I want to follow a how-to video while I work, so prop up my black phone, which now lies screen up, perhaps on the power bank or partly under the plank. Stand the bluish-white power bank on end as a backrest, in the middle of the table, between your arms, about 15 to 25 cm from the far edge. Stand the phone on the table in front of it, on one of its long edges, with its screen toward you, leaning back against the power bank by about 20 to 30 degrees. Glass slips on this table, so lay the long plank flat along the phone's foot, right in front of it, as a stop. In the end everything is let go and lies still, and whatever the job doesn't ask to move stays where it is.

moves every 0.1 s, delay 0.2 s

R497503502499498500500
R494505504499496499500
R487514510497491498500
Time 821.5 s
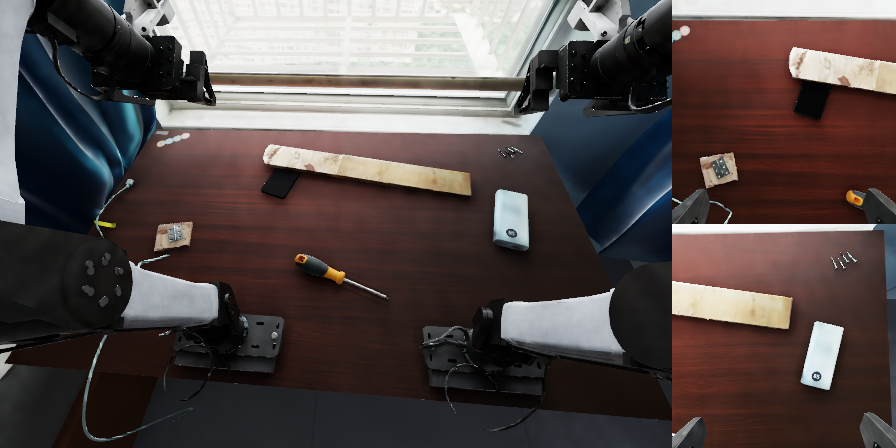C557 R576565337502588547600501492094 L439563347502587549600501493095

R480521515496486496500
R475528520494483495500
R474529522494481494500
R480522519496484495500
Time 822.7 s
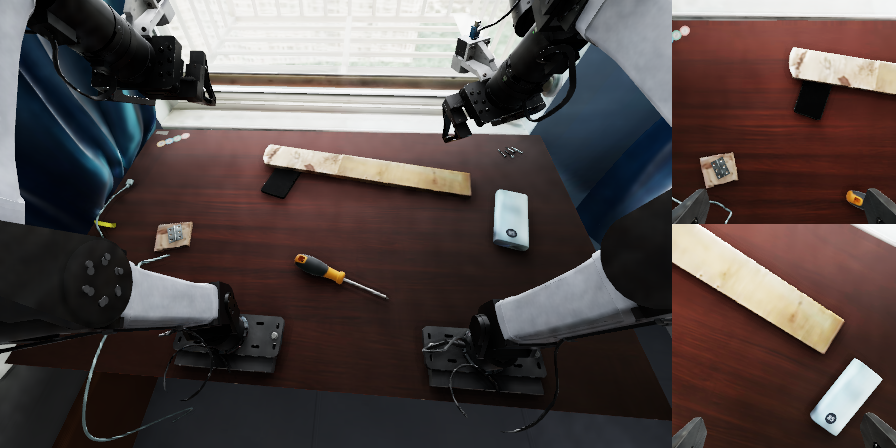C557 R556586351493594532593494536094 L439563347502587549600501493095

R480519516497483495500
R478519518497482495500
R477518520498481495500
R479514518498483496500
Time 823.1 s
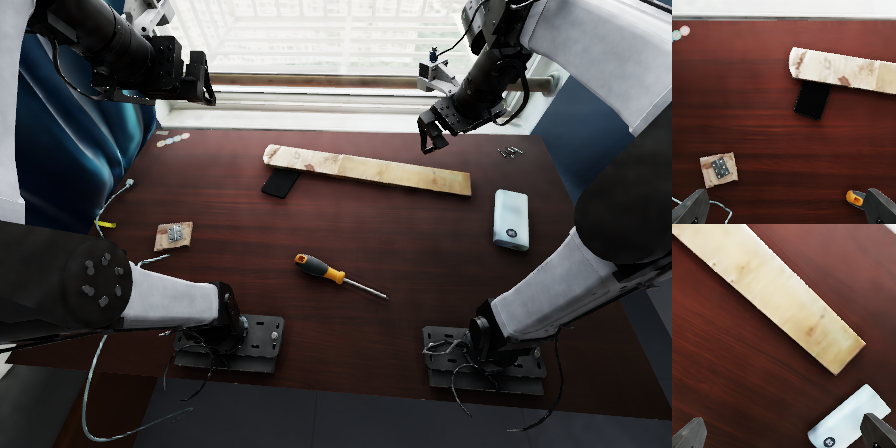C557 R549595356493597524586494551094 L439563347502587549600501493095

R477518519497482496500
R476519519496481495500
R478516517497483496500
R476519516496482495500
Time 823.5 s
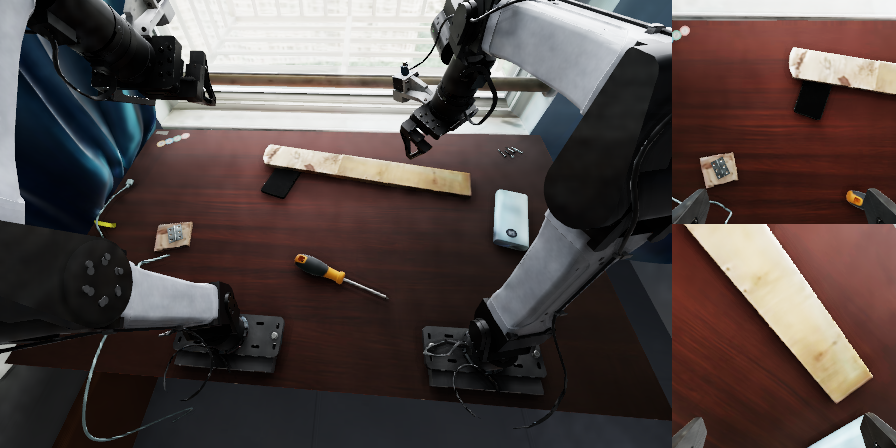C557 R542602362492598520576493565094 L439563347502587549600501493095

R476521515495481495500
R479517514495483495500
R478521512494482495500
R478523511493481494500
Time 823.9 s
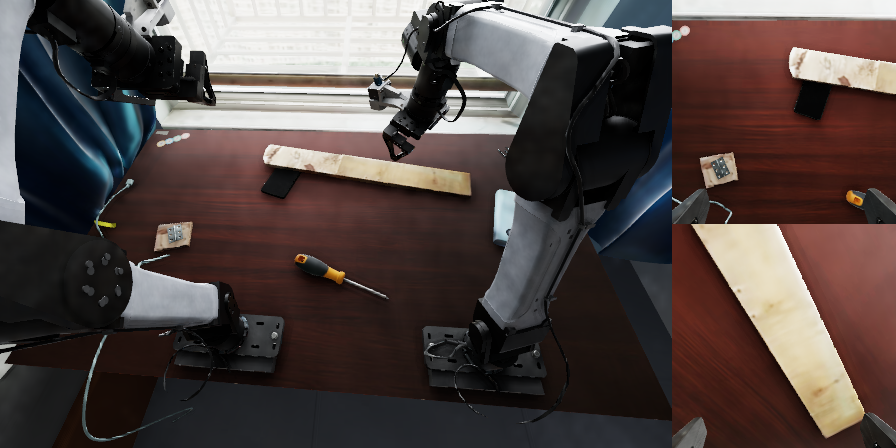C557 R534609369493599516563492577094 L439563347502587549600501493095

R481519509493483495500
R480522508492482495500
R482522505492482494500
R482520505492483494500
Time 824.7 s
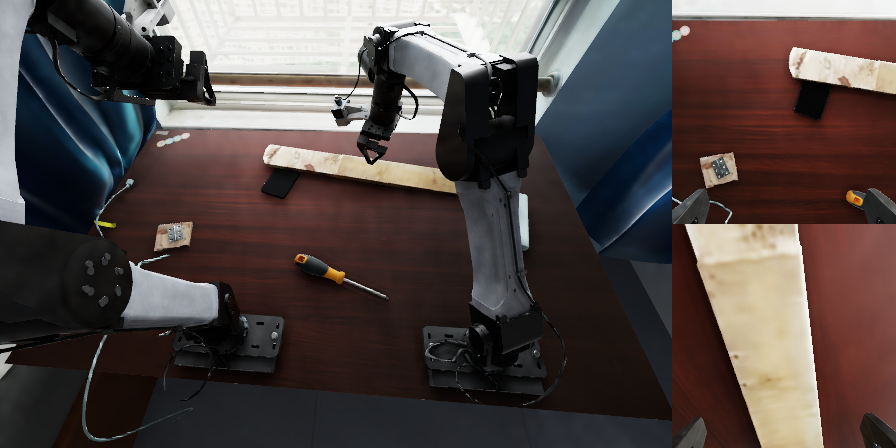C557 R521622380496600508536494593094 L439563347502587549600501493095

R494512494493491496500
R495511492493492496500
R496509492493493496500
R496508493493493496500
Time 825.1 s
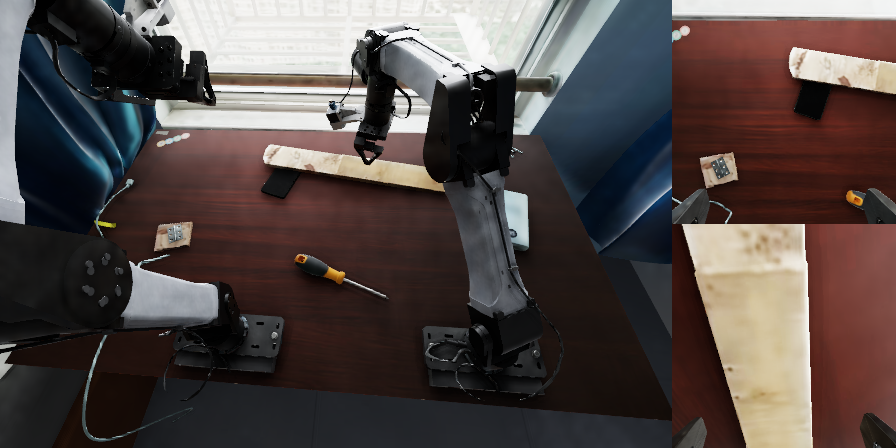C557 R518624383498600506530495595094 L439563347502587549600501493095

R496509493493494496500
R497510491493494496500
R499509488492495497500
R501506487493496497500
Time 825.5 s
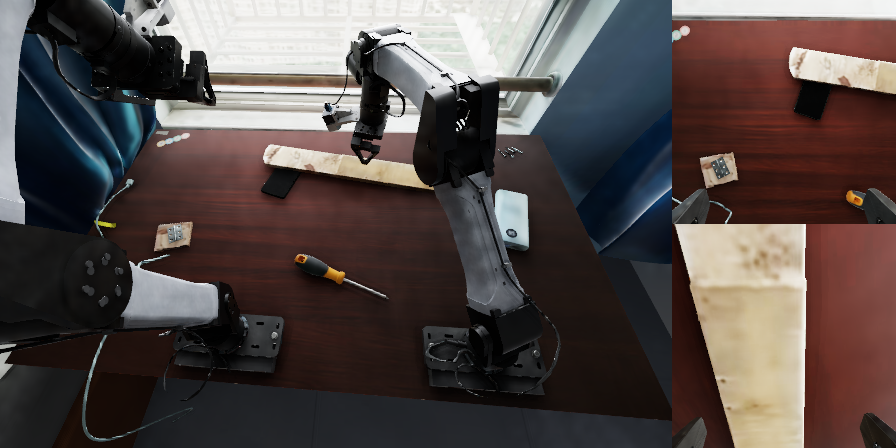C557 R516626385499600505525495597094 L439563347502587549600501493095

R501504488494497497500
R501504488494498498500
R501504489495498498500
R501504489495498498500
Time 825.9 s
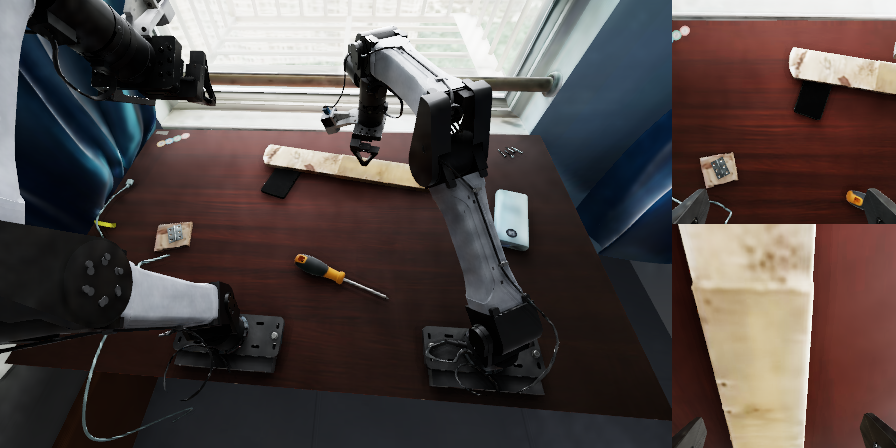C557 R516627384499600503523497597094 L439563347502587549600501493095

R500504491495498498500
R500503492496499498500
R501503495
R502501497
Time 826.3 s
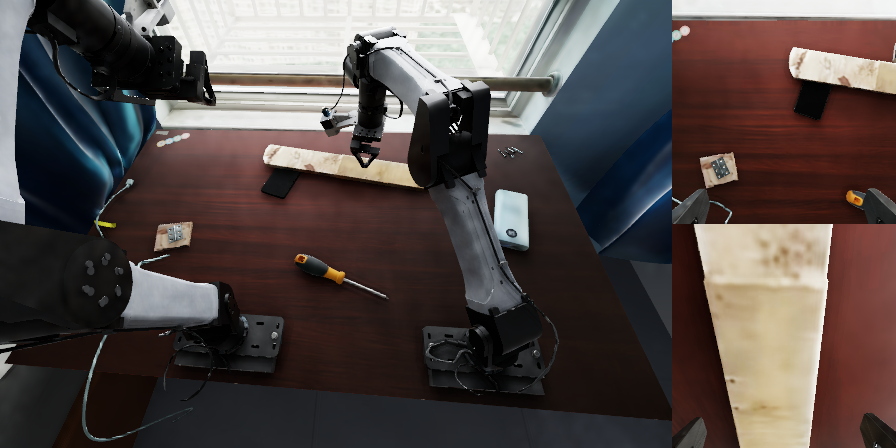C557 R516627383501600500522500598094 L439563347502587549600501493095

R502500499
hold
hold
hold
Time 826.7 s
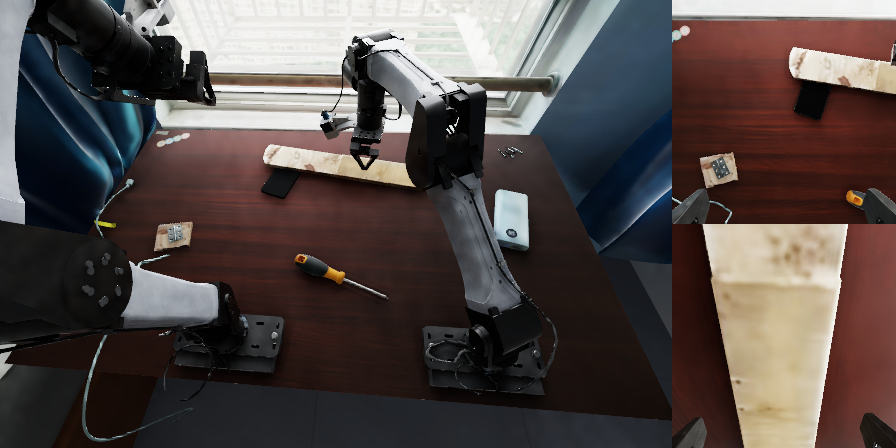C557 R516628382501600498521501598094 L439563347502587549600501493095

R501502500
R501505500
R500513501
R498513505504500502500
R497507508506500503500
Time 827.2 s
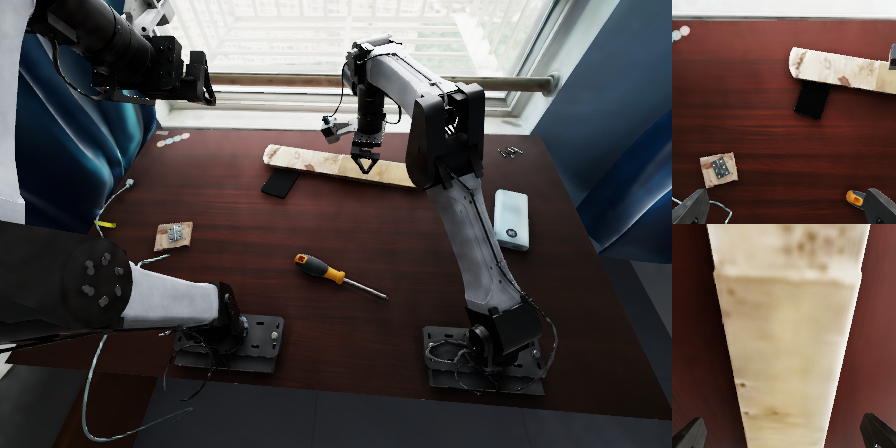C557 R517631380503600495521505598094 L439563347502587549600501493095

R495498512508501504500
R494497512508501504500
R495499510507501503500
R495496509506501503500
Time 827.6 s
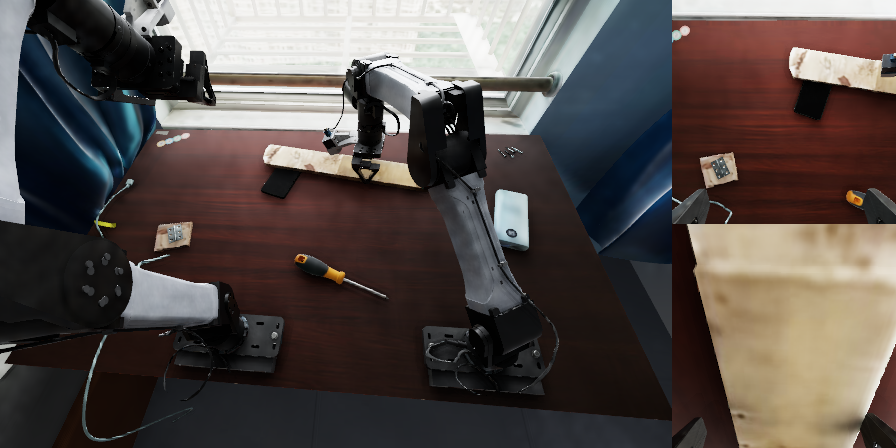C557 R517638378504600493521506598094 L439563347502587549600501493095

R495492510507501503500
R495490510506501503500
R495493508506501503500
R495495508505501503500
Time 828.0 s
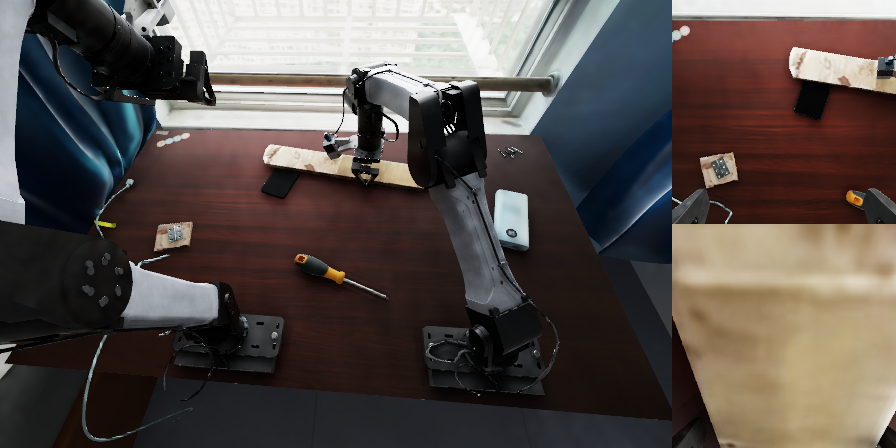C557 R517642378504600494521505598094 L439563347502587549600501493095

R496495507505501503500
R496495507504501503500
R496495507504501502500
R495495507504501502500
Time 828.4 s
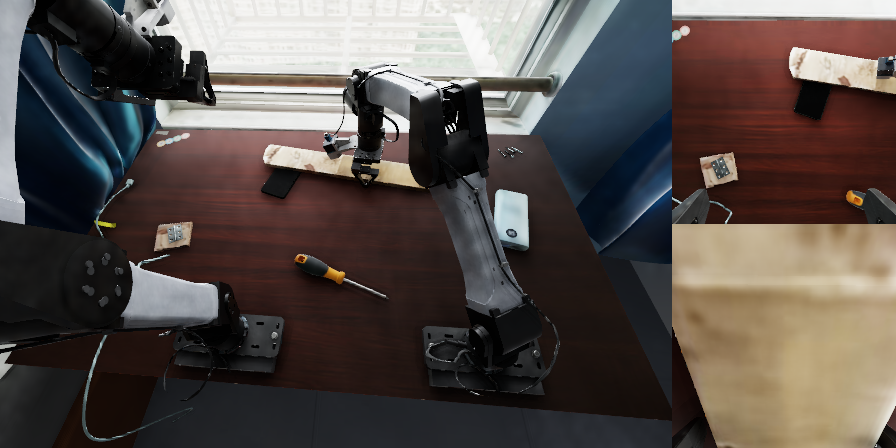C557 R517642379503600495521504598094 L439563347502587549600501493095

R496495507504501502500
R496495507504501502500
R496495506503501502500
R497494504502501502500
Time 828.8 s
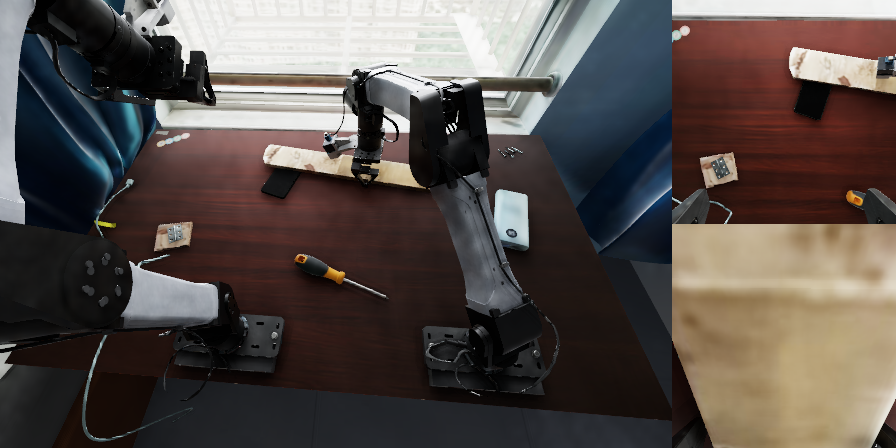C557 R517642379503600496521503598094 L439563347502587549600501493095

R498494502
R498494501
R498495501
R498495501
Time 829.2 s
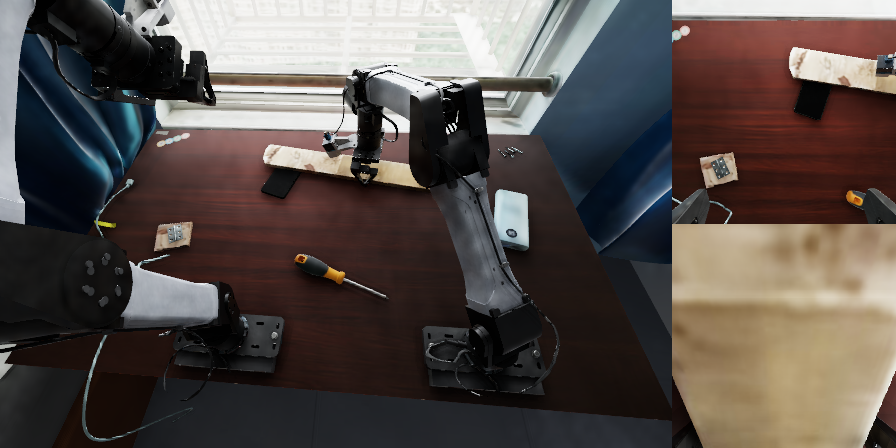C557 R517642380502600498521502598094 L439563347502587549600501493095

R499495501
R499495501
R499495501
R500495501
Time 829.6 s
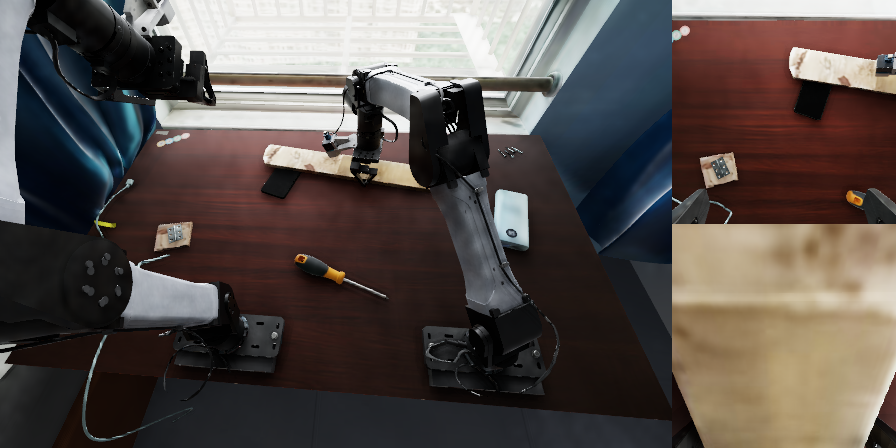C557 R516642380502600498522502598094 L439563347502587549600501493095

R500497501
hold
hold
hold
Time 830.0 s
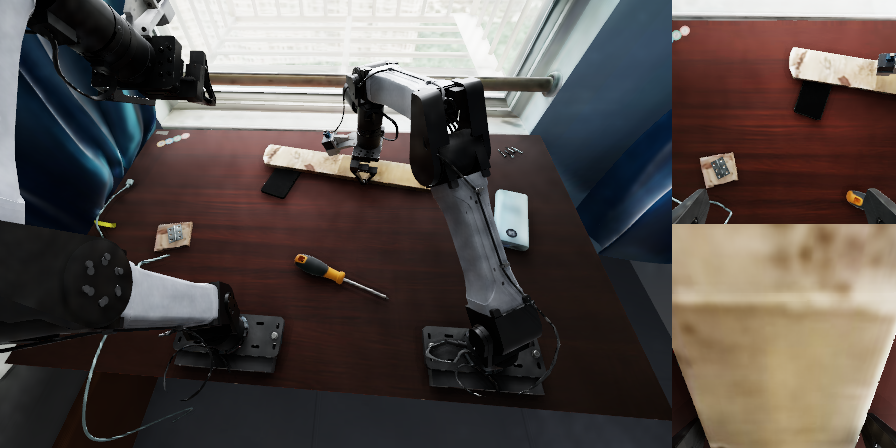C557 R516641381501600498522501598094 L439563347502587549600501493095

hold
hold
R501501499500500499460
R501501499500500500460
R501501500500500500460
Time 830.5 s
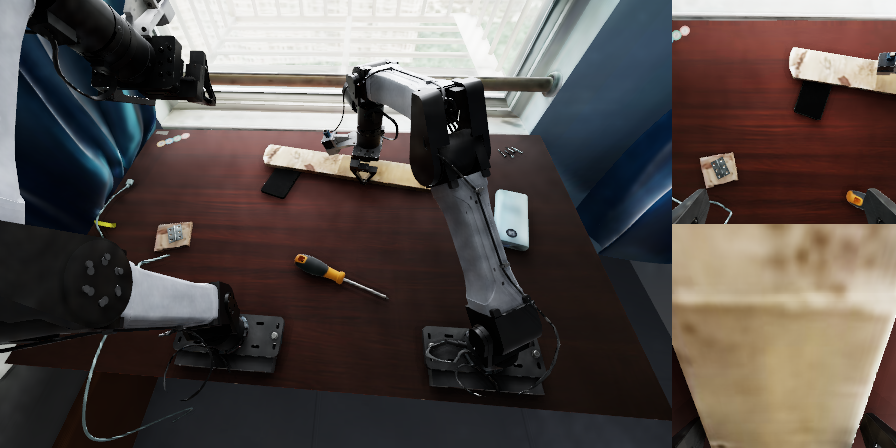C557 R516640381501600498522501598086 L439563347502587549600501493095

R501501500500500499460
R501501500500500499460
R501498500 L502505503499501500500
R501495500 L503509505498501500500
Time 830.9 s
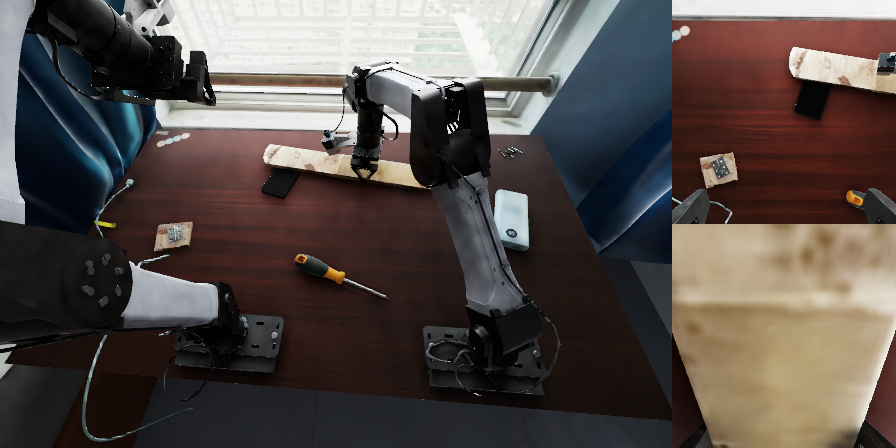C557 R516640381501600498522501598078 L439563347502587549600501493095

R501483500 L507522512495503501500
R501472500 L510531517493504502500
R500472501 L508527516494503502500
R498477487500498499490 L508527518495503502500
R497484471498497498490 L508527519495503502500
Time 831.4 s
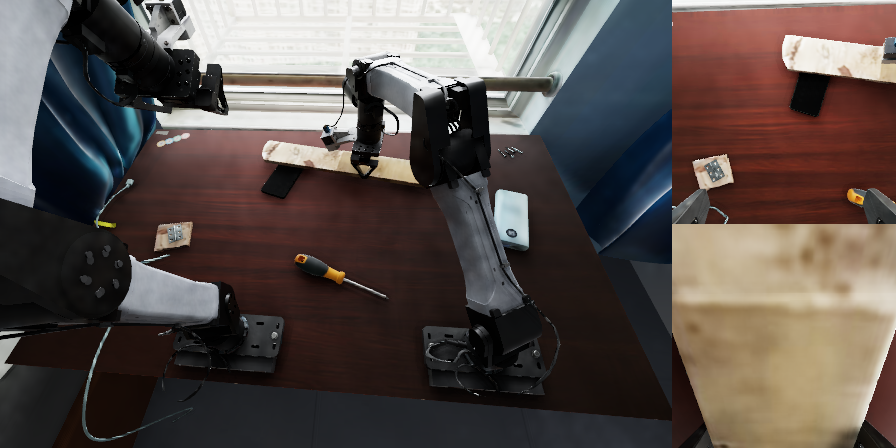C557 R516636381501600499522501598078 L442571350504590543599501489095

R494483461498496498490 L510532521494503502500
R488481462502496500490 L511536522493504502500
R484485466505496501490 L510535522493504502500
R485492465505496501490 L510534521493504502500
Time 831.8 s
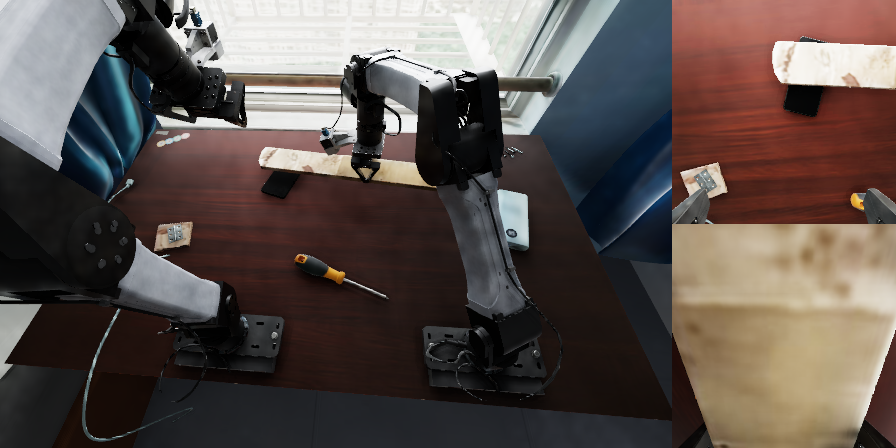C557 R515632371503600494519505598078 L445581356505593536599501483095

R489498478504498501490 L507523516496503502500
R489500478504498501490 L507525515495503502500
R489500476504498501490 L508526515494503502500
R489499466504497501490 L510533518493504503500
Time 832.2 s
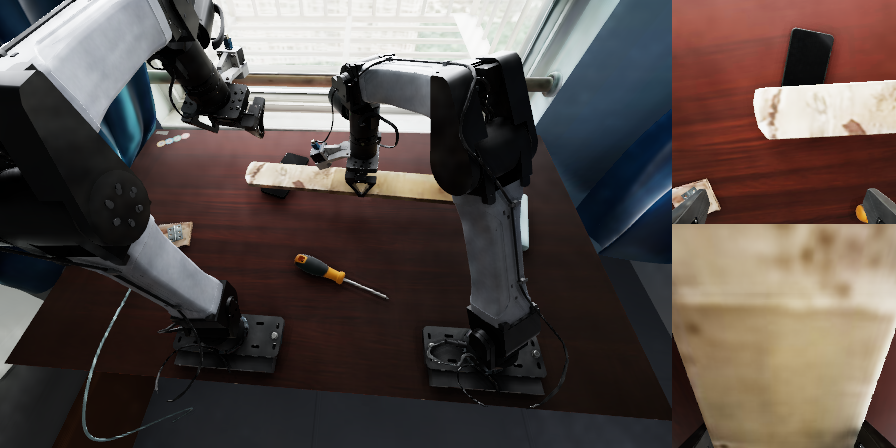C557 R511629358503600495514504599078 L449591362505596528598501479095

R489497474504497501490 L508525514494504502500
R488497478504498501490 L508523516495504502500
R490499481504499501490 L508523518495504502500
R491501475503499500490 L511529522494505503500
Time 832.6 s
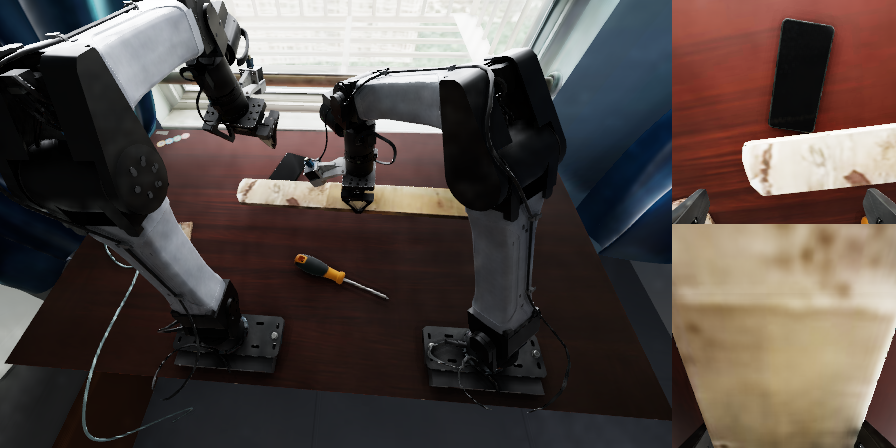C557 R508629347503600496510504599078 L452602366504598520597501475095

R493500477 L513534522493507503500
R493499485503498500490 L512534521492507503500
R495499493 L510529521493506502500
R497500497 L506518515495505502500
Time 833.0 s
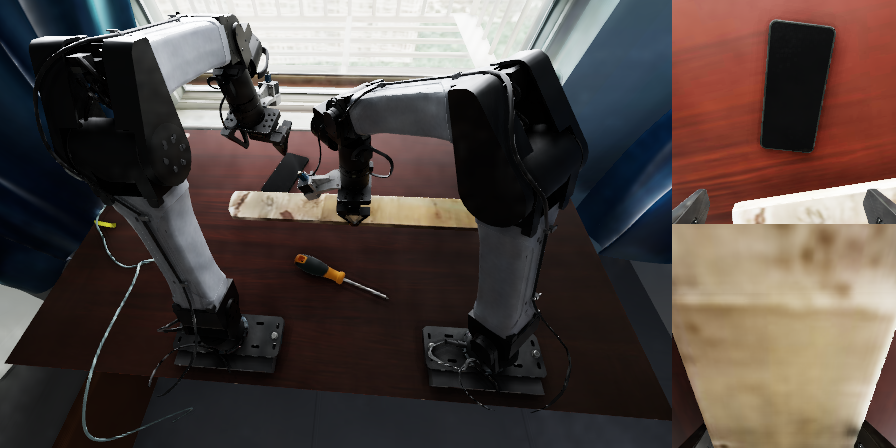C557 R506629339503600497508503600078 L456613372503599511596500470095

L506515512496504502500
L505512508496504502500
L505513508495504502500
L504514505495504502500
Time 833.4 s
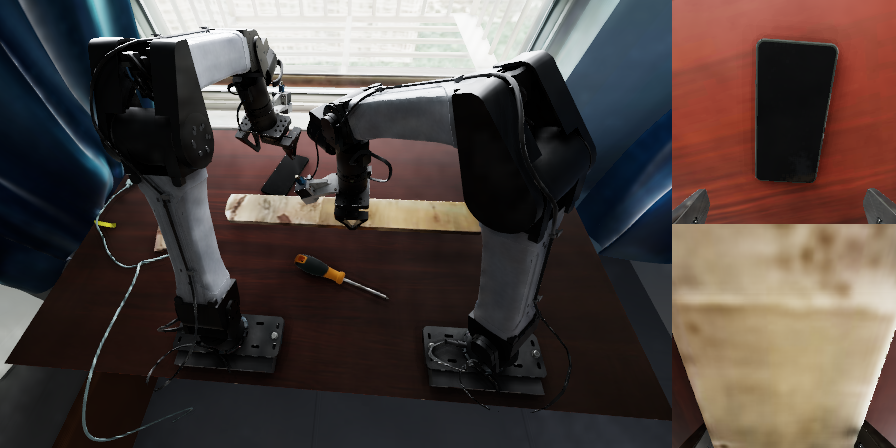C557 R505629337503600498507502600078 L459621378502600507594500467095

L503512502495503502500
L502508500495503501500
L501504499496503501500
L501504498496502501500
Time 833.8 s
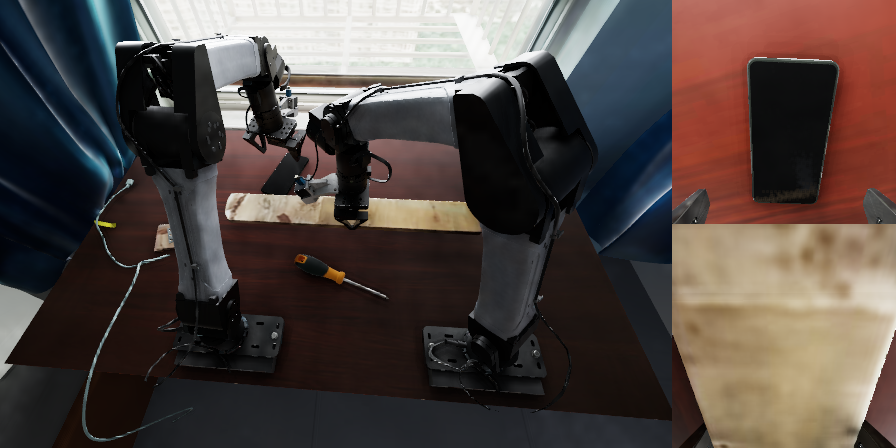C557 R505629337503600499508501600078 L460626382502600504593500464095

L501505497495502501500
L502507498494502501500
L502507498494503501500
L501505495495502501500
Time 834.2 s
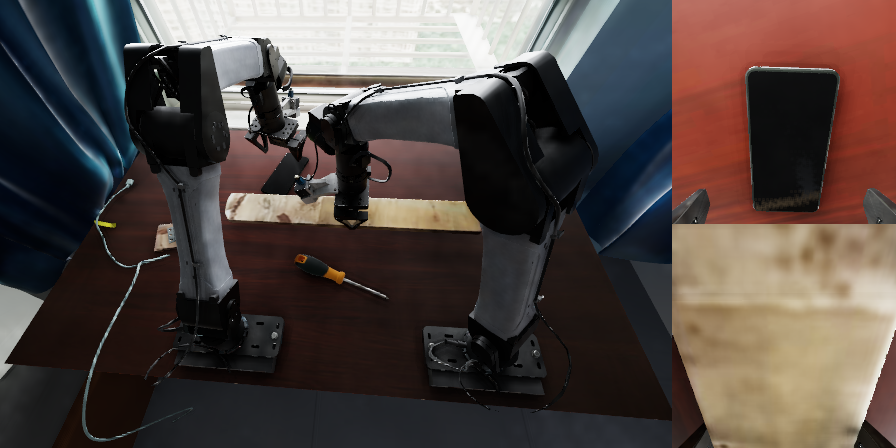C557 R505629338503600499508500600078 L461627383501600504593500464095

L500502493495502501500
L500500493496502501500
L500500493496502501500
L500500494496502501500
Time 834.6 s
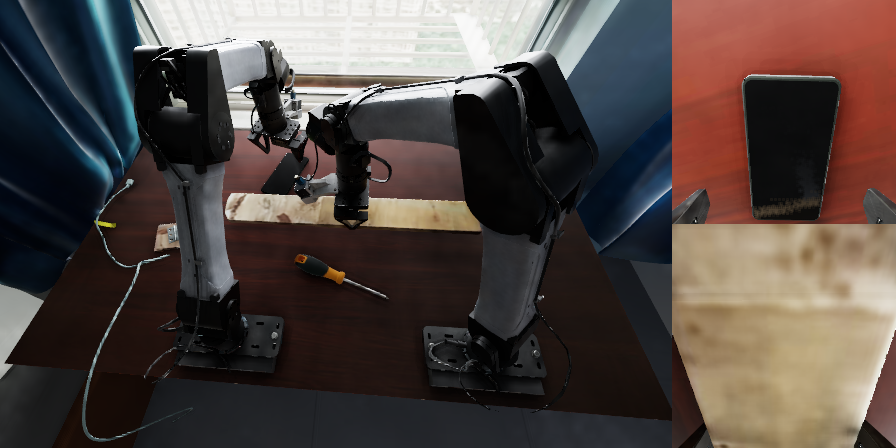C557 R505629338503600499508500600078 L461629384501600502593500463095

L499500494496501501500
L499500495497501501500
L499501495
L499501497
hold
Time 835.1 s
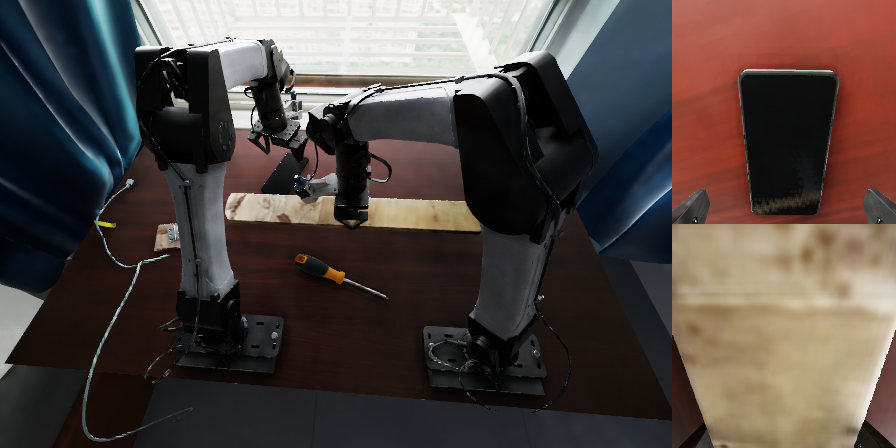C557 R505629338503600499508500600078 L461628383501600500592499462095

hold
hold
hold
L500504500
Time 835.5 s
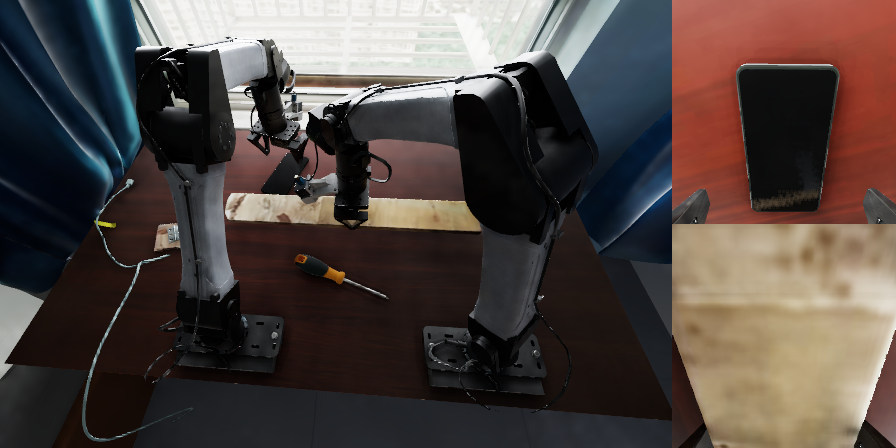C557 R505629338503600499508500600078 L461628382500600499592499461095

L500507500
L500516500
L500524500
L500524500
L500521502
L501517504
L501514505
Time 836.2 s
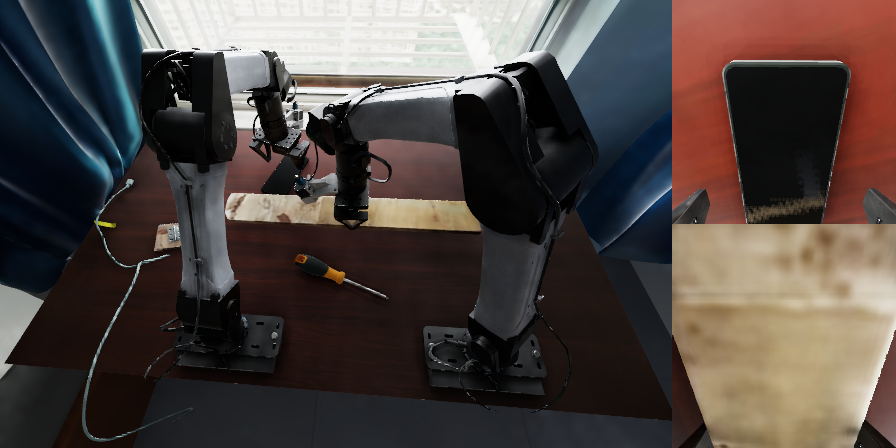C557 R505629338503600499508500600078 L461634381500600497592499461095

L501514504
L500513503
L500511501
L500511501
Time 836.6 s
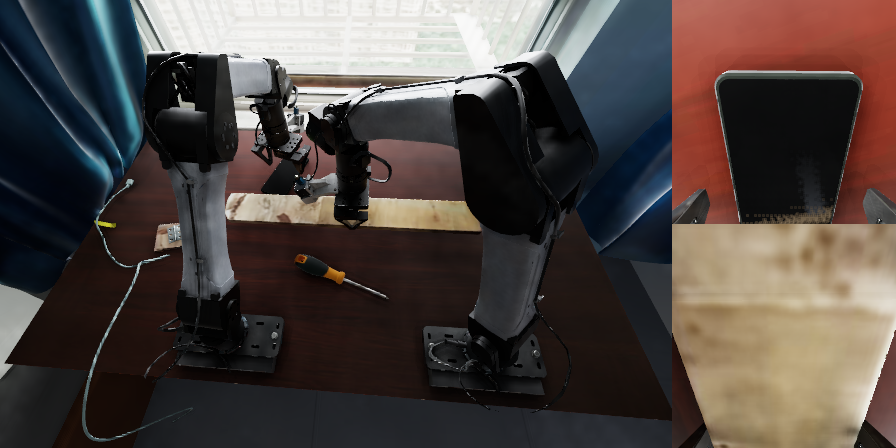C557 R505629338503600499508500600078 L461638382500600498592499461095

L500511501
L500510501
L500508501
L500506501
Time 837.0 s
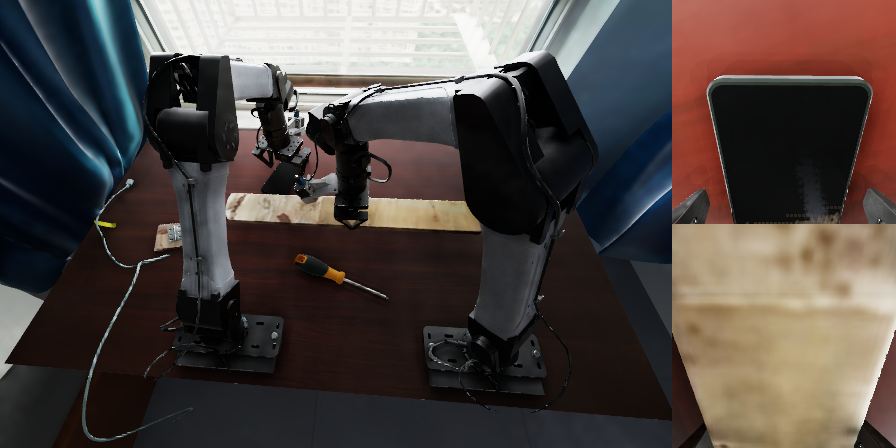C557 R505629338503600499508500600078 L461640382500600499592499461095

L500504501
L500504500
L500504500
L500503500
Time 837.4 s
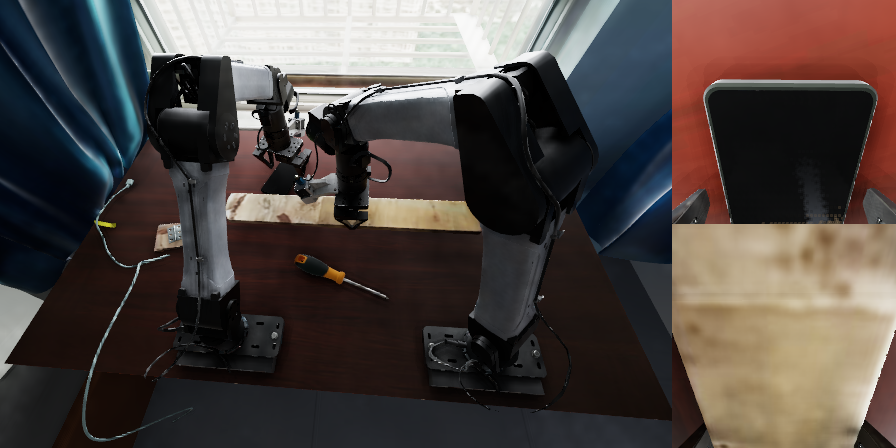C557 R505629338503600499508500600078 L461641382500600499592499461095

hold
hold
hold
hold
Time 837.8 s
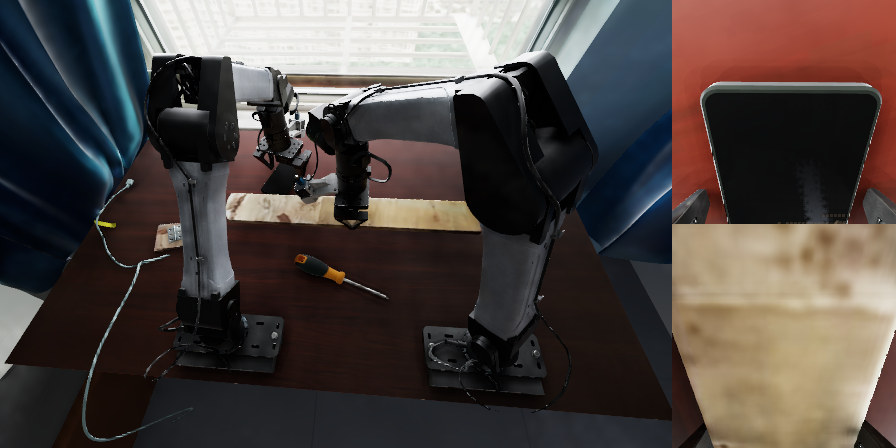C557 R505629338503600499508500600078 L461642382500600499592500461095

hold
L500500500499501500460
L500500500499501500460
L500500500500500500460
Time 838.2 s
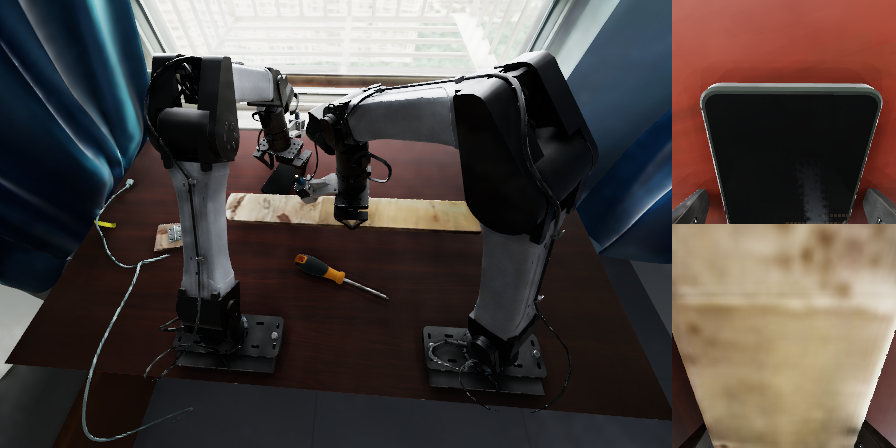C557 R505629338503600499508500600078 L461642382500600500592500461085

L500500500500500500460
L500500500500500500460
L500500500500500500460
L500497500
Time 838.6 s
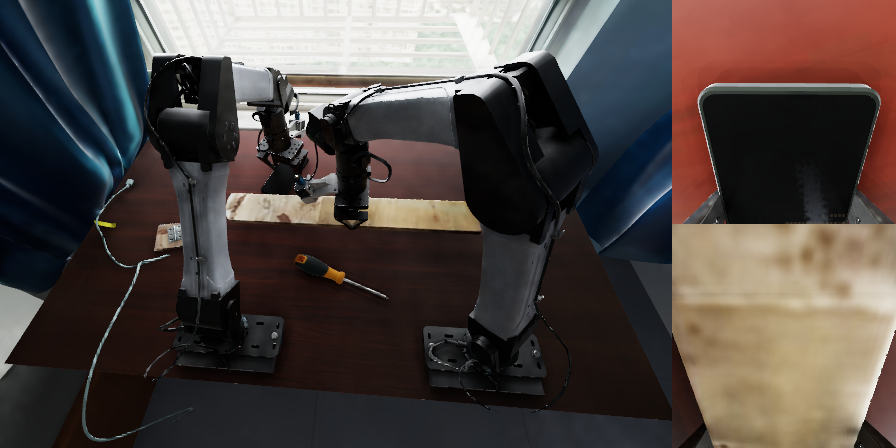C557 R505629338503600499508500600078 L461642382500600499592499461073

L500494500
L500482500
L500470500
L500456499
L500446499501499498490
L499439497
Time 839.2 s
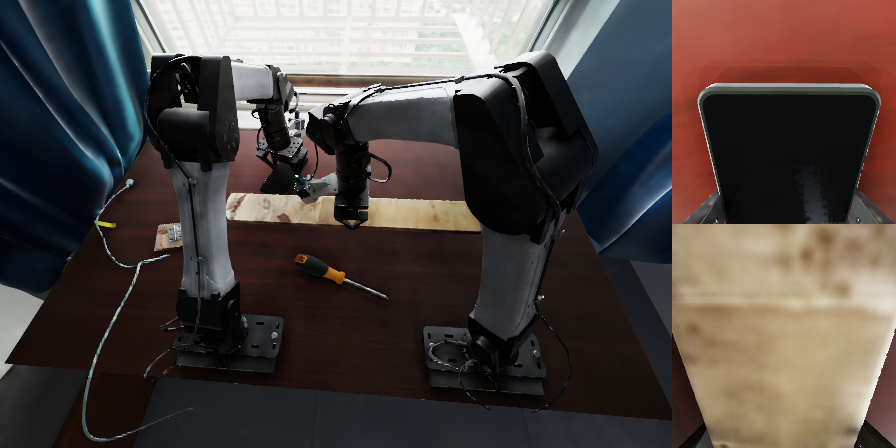C557 R505629338503600499508500600078 L461639382500600498592499461073

L499447496
L497447486502495493490
L495447475501490487490
L495452477501490487490
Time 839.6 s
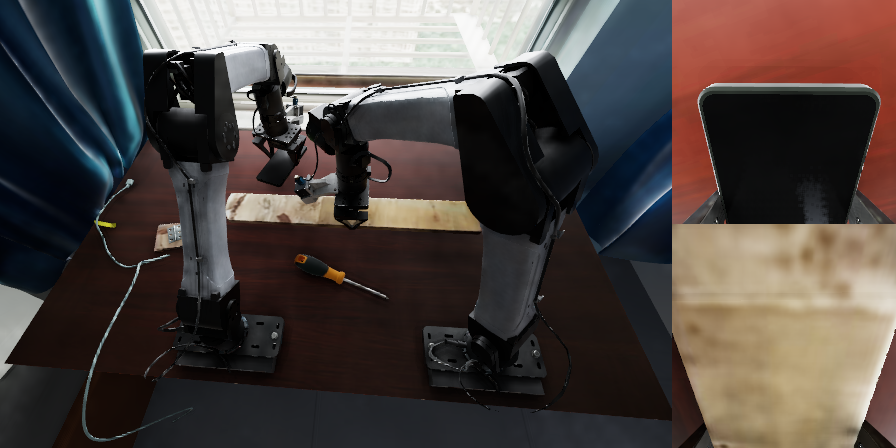C557 R505629338503600499508500600078 L461630382500600496592499461073

R500502505 L493455473501487483490
R500504509 L496461471501485481490
R499509521 L497464464500483477490
R497515534 L497460466501482476490
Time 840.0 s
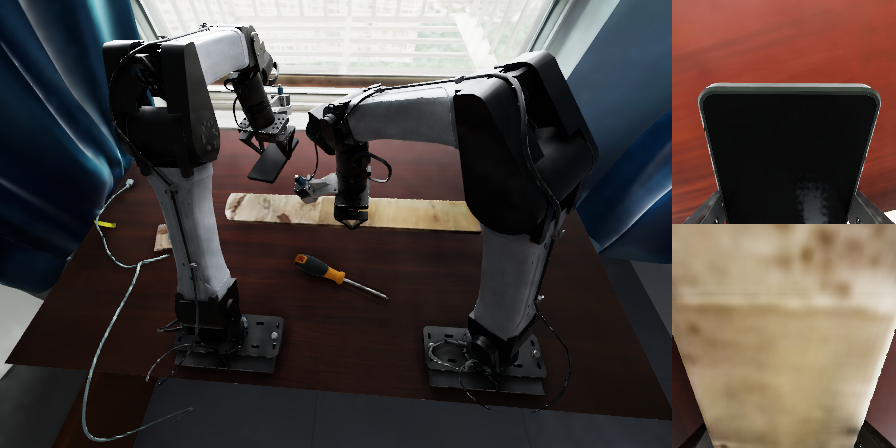C557 R505629338503600499508500600078 L458621375511599495594489469073

R496523542 L499458468502481475490
R497530541 L500458469502482475490
R499525527 L505466477502487480490
R498520517 L506468478501488481490
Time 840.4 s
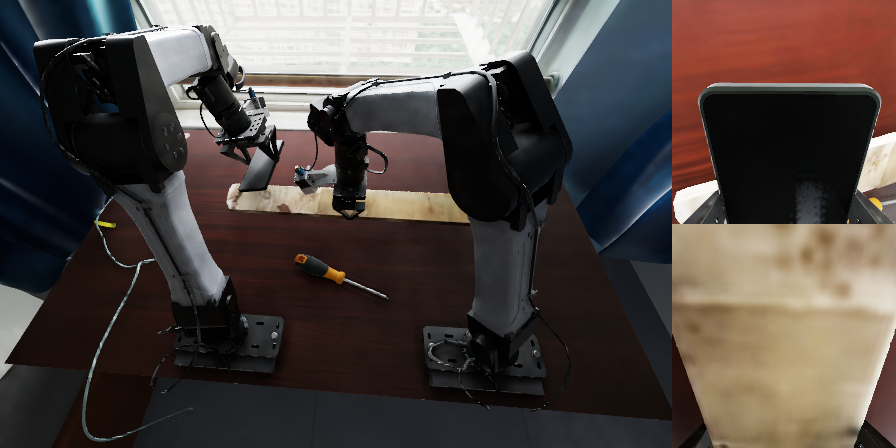C557 R504630345502600501508499600078 L454615366527596495595473484073

R498515511 L507470480502489481490
R498515511 L505471477501488481490
R498515510 L505472483502490485490
R498516509 L507472486503492487490
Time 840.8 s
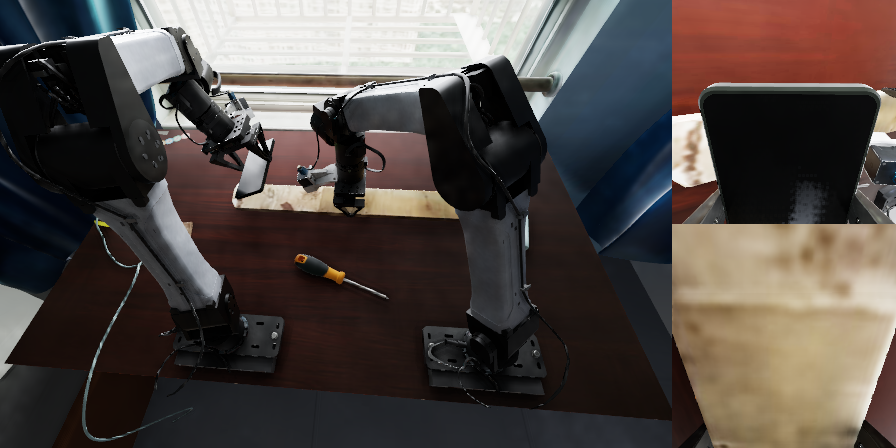C557 R504635350503600500508500600078 L452610358543590498590457498073

R498515509 L509474488503493487490
R499514509 L507475487502493487490
R499515508 L505476487502493488490
R500515508 L506476488502493489490
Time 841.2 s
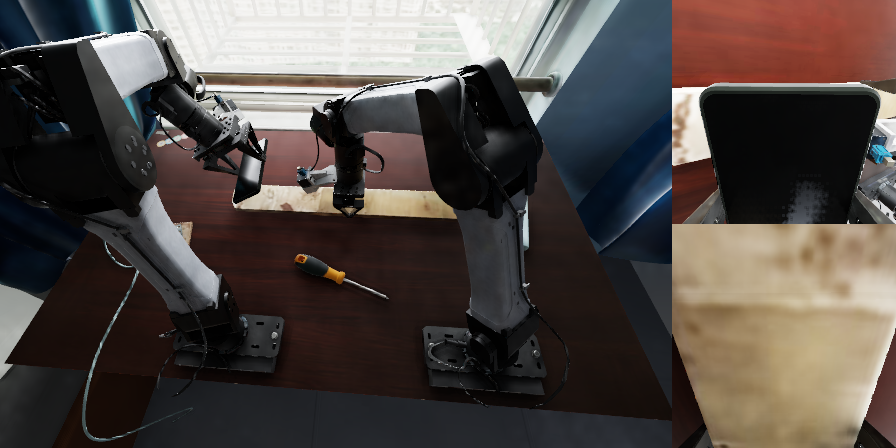C557 R504636350503600500508500600078 L451607354550587501586450504073

R500514508 L507478490503495490490
R500514507 L508477490503495490490
R500515507 L507477490503495490490
R501515507 L507478490503495491490
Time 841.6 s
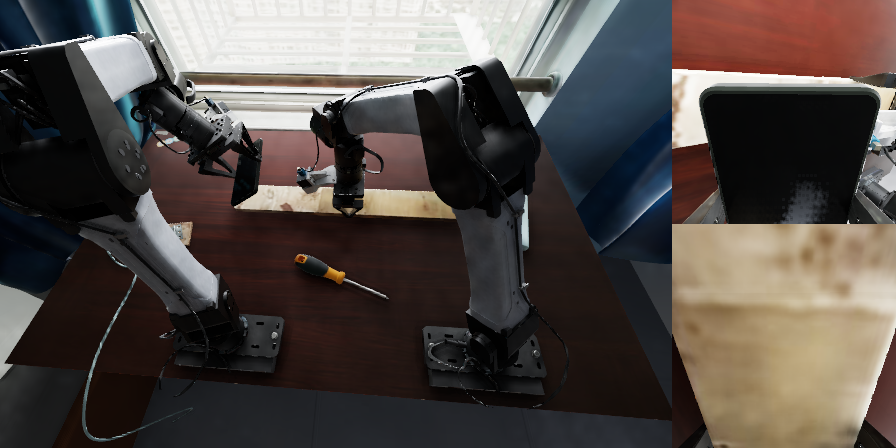C557 R504637351502600500508500600078 L450606352554584502584446508073

R501514507 L507480492503496492490
R501513506 L508481495503497493490
R501513506 L508482496503498493490
R501513506 L508482496503498494490
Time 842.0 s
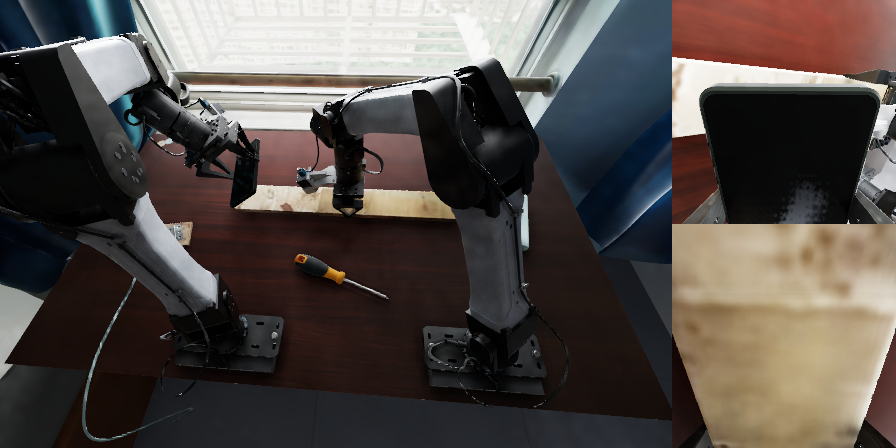C557 R504638351502600500508499600078 L450605351556583504582444511073

R501513506 L508482496504498494490
R500511505 L507484497504498495490
R499505504 L505489498502499496490
R498499504 L503496499500499497490
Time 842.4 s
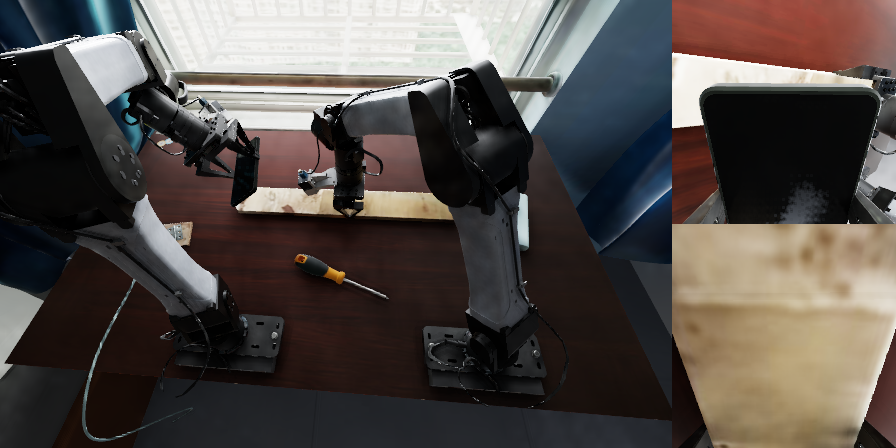C557 R504640351503600499508501600078 L451602350558581505580441511073

R499498502
L500502501
L499502501
L499503501
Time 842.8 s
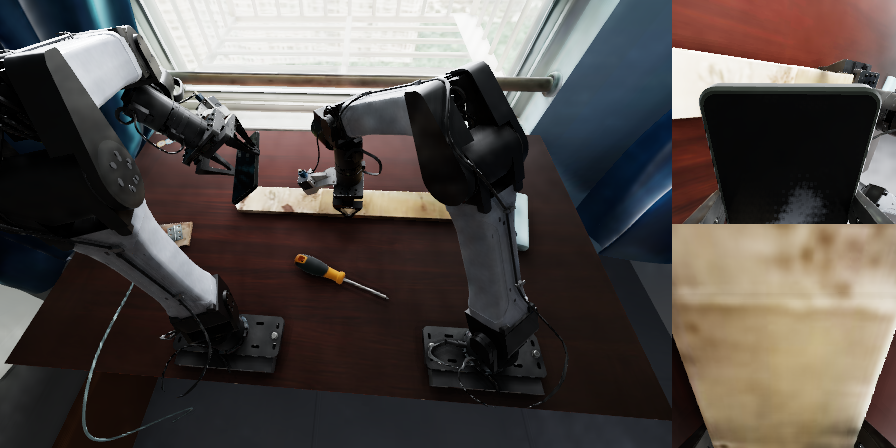C557 R504641353503600500507500600078 L452599349561579507578439510073

L499503501
L499503501
L499502501
L499502501
L499502501
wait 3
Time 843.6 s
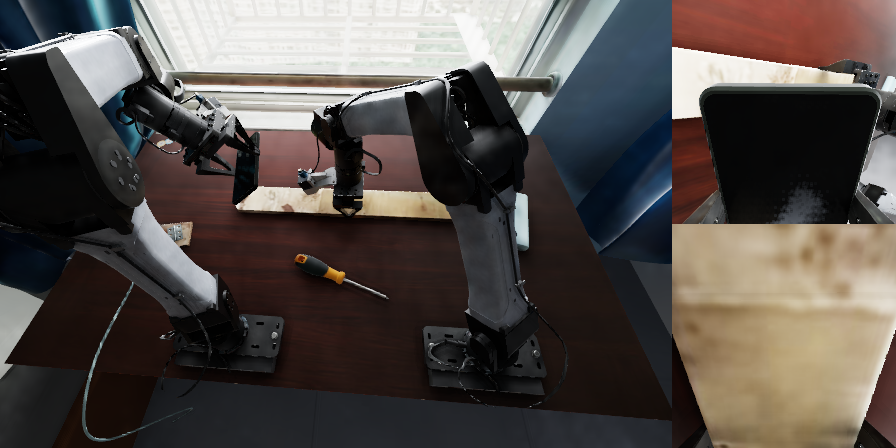C557 R504641353502600500507500600078 L452600349561579507578438511073

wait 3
R501501499
R501502499
R501502499499500500517
R501502499499500500517
R501502499499500500516
R501502499
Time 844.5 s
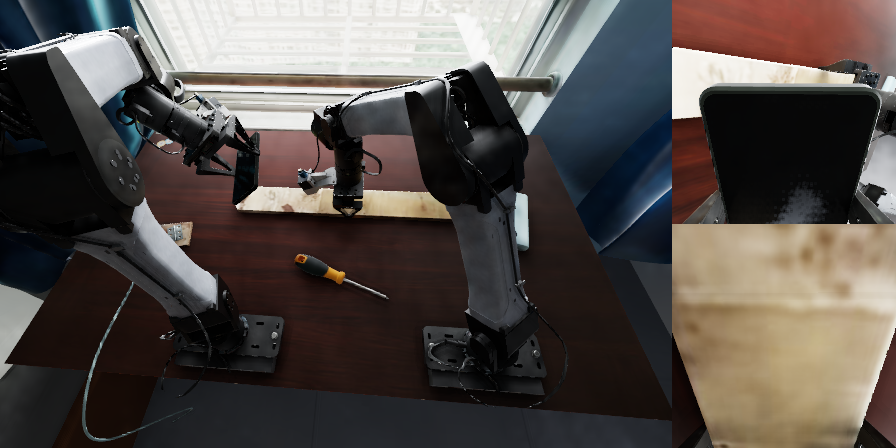C557 R504641353502600500507500600086 L452600349561579507578438511073

R500502499
R500502498
R500499498
R500496498
R500483499
R499470500
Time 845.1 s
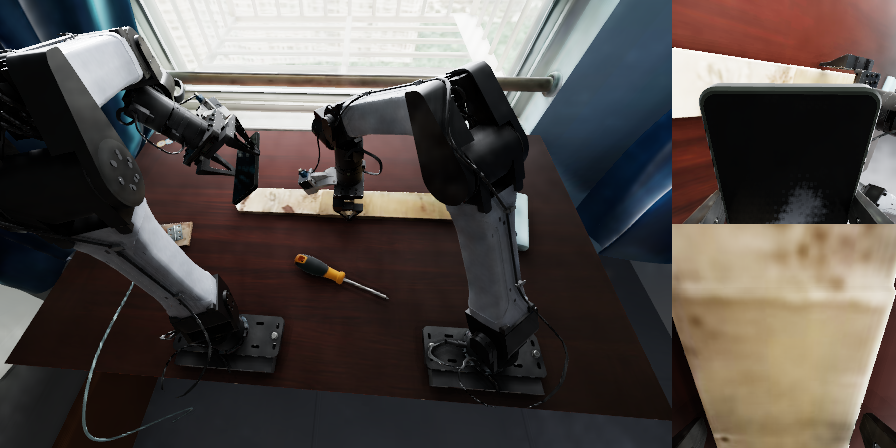C557 R504641353503600499507500600094 L452600350561579507578438511073

R510459501500506500500
R521453501501513501500
R535460498500520500500
R542469498500525500500
